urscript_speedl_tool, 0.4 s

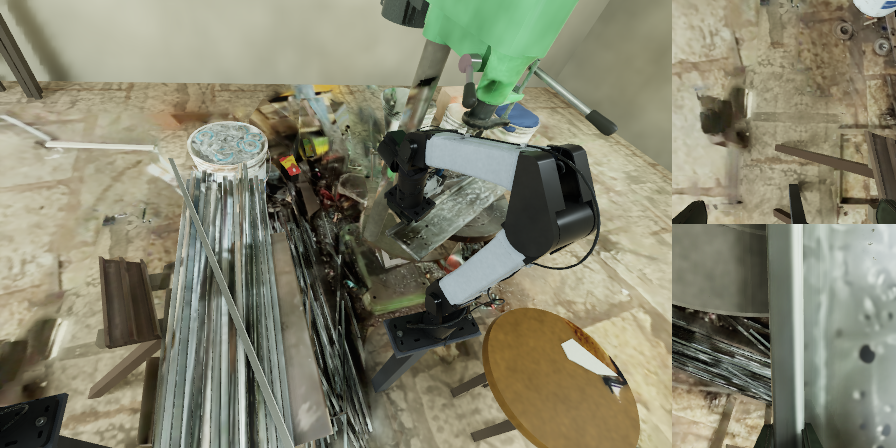R 253 544 512, 26 95 16, 64 -5 -77, 15. L -586 336 310, -12 89 44, 96 -1 28, 92. Camera 569, 10 75 65, 99 -14 0

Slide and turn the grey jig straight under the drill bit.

speedl(in_tool([0.002, -0.038, 0.001, -0.06, 0.01, 0.16]), a=5) # right
rq_move(255) # right
speedl(in_tool([0.000, 0.000, 0.000, 0.00, 0.00, 0.00]), a=5) # left
rq_move(0) # left
